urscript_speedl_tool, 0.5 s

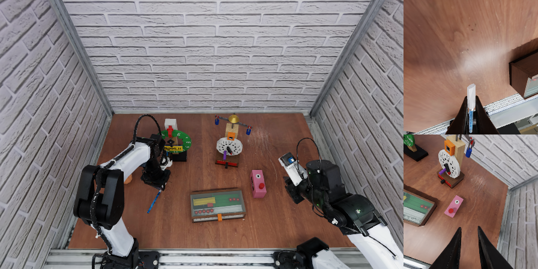R 296 649 330, -12 68 72, 83 -33 45, 28. L -168 822 370, 14 98 -17, 94 -18 -30, 11. Camera 896, 0 79 62, 100 0 0

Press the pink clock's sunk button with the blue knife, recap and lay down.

speedl(in_tool([-0.022, 0.088, 0.010, -0.07, 0.05, 0.44]), a=5) # right
rq_move(179) # right
speedl(in_tool([-0.001, -0.095, 0.028, 0.21, 0.08, 0.31]), a=5) # left
rq_move(255) # left
